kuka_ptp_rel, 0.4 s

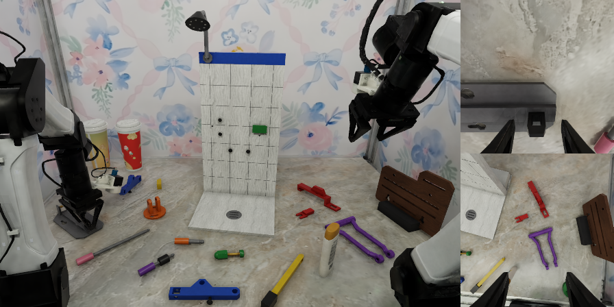R joints 1 67 84 -78 -2 -3, 250 -289 278, 47 5 -88, 10 -99 0, 60. L joints 12 101 64 -53 0 50, 296 369 33, -1 -1 -100, -61 -79 2, 49. Camera -317 18 484, 92 -2 -40, -2 -100 1

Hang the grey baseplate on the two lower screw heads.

R: GRIP(59.8)
L: PTP_REL {A1 0.06, A2 -0.05, A3 0.05, A4 -0.08, A5 0.00, A6 0.06}
L: GRIP(47.6)
